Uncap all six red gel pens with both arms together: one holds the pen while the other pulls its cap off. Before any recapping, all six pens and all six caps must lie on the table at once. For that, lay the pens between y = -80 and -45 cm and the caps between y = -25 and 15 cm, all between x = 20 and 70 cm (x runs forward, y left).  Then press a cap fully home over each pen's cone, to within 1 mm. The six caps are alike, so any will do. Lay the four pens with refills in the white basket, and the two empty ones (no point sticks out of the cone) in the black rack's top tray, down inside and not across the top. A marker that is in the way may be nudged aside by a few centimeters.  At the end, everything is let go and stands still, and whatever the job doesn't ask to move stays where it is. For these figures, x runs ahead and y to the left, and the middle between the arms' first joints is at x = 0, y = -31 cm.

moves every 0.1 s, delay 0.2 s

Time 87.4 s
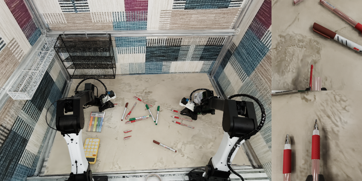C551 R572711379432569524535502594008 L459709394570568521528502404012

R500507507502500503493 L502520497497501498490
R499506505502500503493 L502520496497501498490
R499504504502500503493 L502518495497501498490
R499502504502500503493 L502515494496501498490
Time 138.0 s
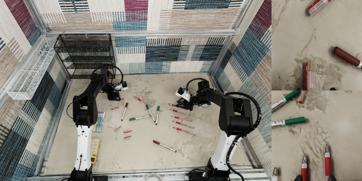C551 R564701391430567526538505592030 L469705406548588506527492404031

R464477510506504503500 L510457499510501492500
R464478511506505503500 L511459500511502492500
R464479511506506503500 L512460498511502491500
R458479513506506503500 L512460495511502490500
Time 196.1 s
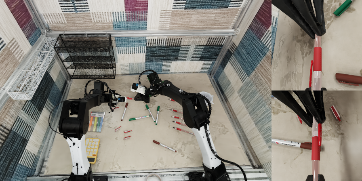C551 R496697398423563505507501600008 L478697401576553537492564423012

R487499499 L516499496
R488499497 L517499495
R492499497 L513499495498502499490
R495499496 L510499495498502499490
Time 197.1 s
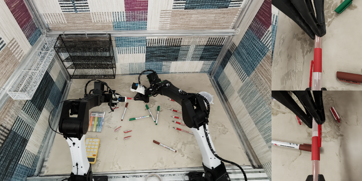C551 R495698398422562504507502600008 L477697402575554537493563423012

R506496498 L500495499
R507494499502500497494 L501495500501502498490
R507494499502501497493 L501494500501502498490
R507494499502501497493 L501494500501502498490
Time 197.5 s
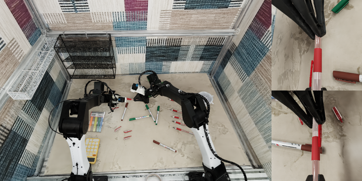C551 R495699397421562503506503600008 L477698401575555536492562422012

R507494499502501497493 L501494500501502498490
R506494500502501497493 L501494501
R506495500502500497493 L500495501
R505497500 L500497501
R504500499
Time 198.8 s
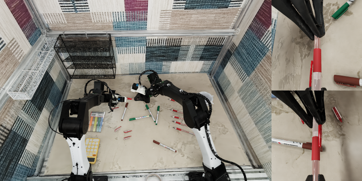C551 R496697397423563504506501600008 L478696400577553534492562422012

R500502500 L499501502
R500502500 L498501502
R500502500 L498501502
R500502500 L498501502
R500502500 L499501502
R500502500 L499501502
R500502500 L499501501
R500502500 L499501501
R500503500499501500525 L499502501
R500502500499501500525 L499502501
R500502500499501500519 L498502501
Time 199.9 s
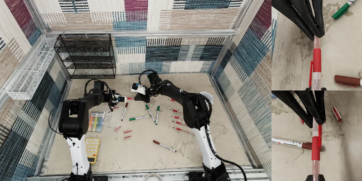C551 R496697397423563504506500600013 L479696401578552535492563423012

L497507497498498502490
L497509495496498502490
L498509495496498502490
L497509495496498502490
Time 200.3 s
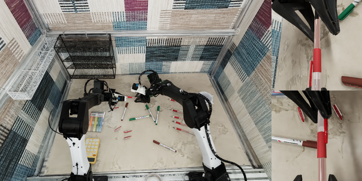C551 R497697397424564504506501600031 L479694402578551536492566425012

L497509495496498502490
R503495501 L490507497497498501490
R508491500 L484504498
R519485497 L472497498499497500490
R530477495 L462492496500496500490
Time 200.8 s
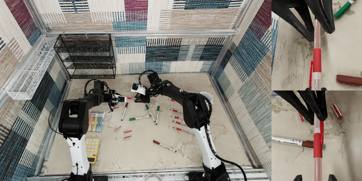C551 R497698397424564504507501600031 L477696401577553536492564423012

R538475491502500501500 L473478487501491499490
R539471488504500502500 L490464479502488498490
R532472487505499503500 L503458479503487498490
R528476487506498503500 L509453485505485498490
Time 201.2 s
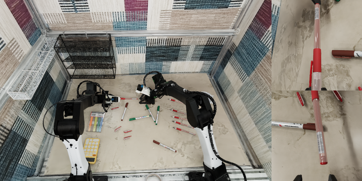C551 R508699395426567504511506599031 L466695397573555541499561421012

R528481487506498503500 L508456488504482498490
R527483488506499503500 L505464488502481498490
R529482489506499503500 L502462488502480498490
R530480490507499503500 L499460489503478498490
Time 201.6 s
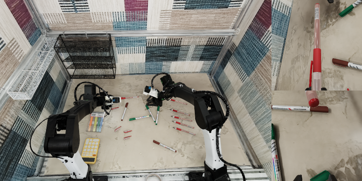C551 R519700390426568505513507599031 L469681389567553553510564423012

R528480490507499503500 L498463489503479499490
R528481489507499503500 L495462487502479499490
R528483489507499503500 L490463486501479499490
R528484489506498503500 L487467483499479499490
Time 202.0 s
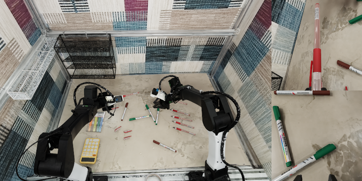C551 R529700386427568508516506599031 L470669383557550566523567429012

R529485489506499503500 L483469481499479499490
R528485488506498503500 L481471481498479500490
R528487485505498502500 L478471480497479500490
R518485489505497502500 L483479488498484500490
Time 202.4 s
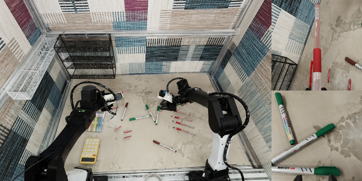C551 R540700383427567511519505598031 L466657376544548576535568436012

R518486488504498502500 L480473489499485500490
R521487486503498502500 L477469488500485500490
R527489483502499502500 L473462484501484501490
R521488488503499502500 L479466489503487500490
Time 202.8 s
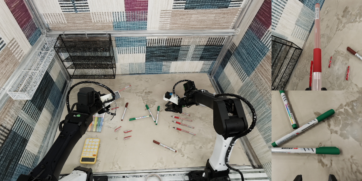C551 R547700381427567513519503598031 L461652371532552579543566439012

R520488486503498502500 L476467489502487500490
R520488484503498502500 L473471488500487501490
R524489482502498502500 L468467485500486501490
R519488486502498502500 L474470488502488501490
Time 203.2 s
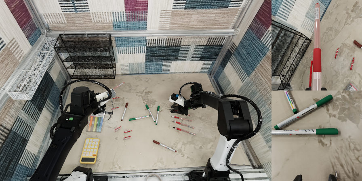C551 R555701379428567515522502598031 L455643366523552582548567444012

R519489486502498502500 L474469487502488501490
R520490483502498502500 L472471487501488501490
R525491480 L467466485501486501490
R519489484 L474471488502489500490
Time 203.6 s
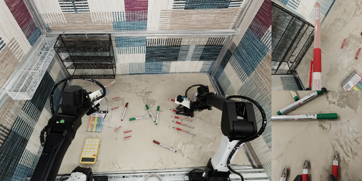C551 R564702376428568516523501597031 L447635361513552584553568449012

R518489484502498502500 L475471486502490501490
R518490482502498502500 L473472485501489501490
R523491480501499502500 L468466483501487501490
R518490484 L477472488502490501490
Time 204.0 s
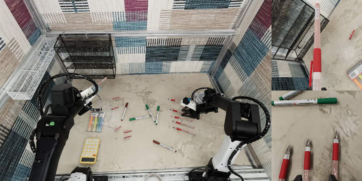C551 R572703373429568518525501597031 L439628356503552585557569455012

R518490484 L476475488501490502490
R518491482501498502500 L473478487499490502490
R522492480 L466471485500488503490
R517492483 L476475489501492503490
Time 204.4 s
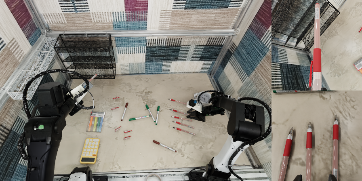C551 R580703370430568520527500596031 L431620352493552585561570462012

R506492486499498502500 L478479490501493502490
R497492490499497502500 L474482490499493502490
R494492492499497502500 L465476489499490502490
R494492492499497502500 L476479493501494502490
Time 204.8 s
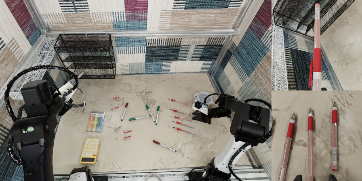C551 R586703368430568522528498596031 L421613347482552584564571470012

R494492492499498502500 L477483494500496502490
R495492494499498502500 L474487494499495503490
R496493496 L463482494499492503490
R497493498 L475485497500496503490
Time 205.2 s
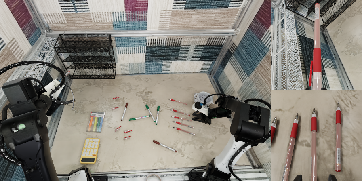C551 R586703367429568520527500596031 L410608343471552580566572477012

R498495501 L473488499500496503490
R499496502 L470490499500496503490
R500498503 L463488499500494504490
R501499502 L470489501500496503490
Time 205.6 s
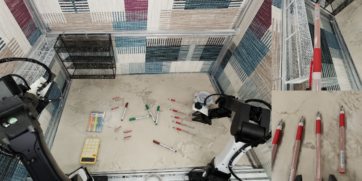C551 R585701366428567519526501597031 L400605340463554576567572482012

R501499502 L476490502500497503490
R501499502 L480490501501498503490
R501499502 L480489501501497504490
R501500502 L481491501501498503490
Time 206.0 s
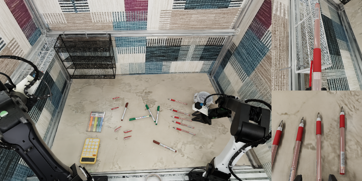C551 R585701366428567519526501597031 L390604339457555572567573485012

L484491503501498503490
L485492502501498503490
L488492502501499503490
L487491501501499503490
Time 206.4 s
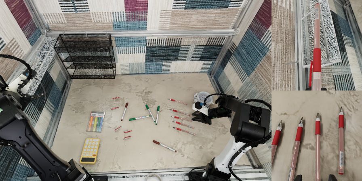C551 R585701366428567519526500597031 L386603339454555570567573487012

L487491502501499503490
L488492502501499503490
L491493503
L494493503
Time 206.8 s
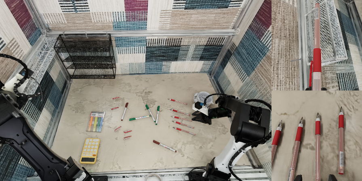C551 R585701366428567519526500597031 L382603338452555568567574488012

L495492503
L496493502
L496493503
L495494503
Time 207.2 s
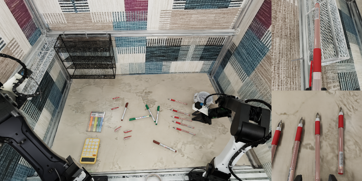C551 R585701366428567519526500597031 L382603338451555568567574488012

L496494503
L497496502
L499496502
L499496501
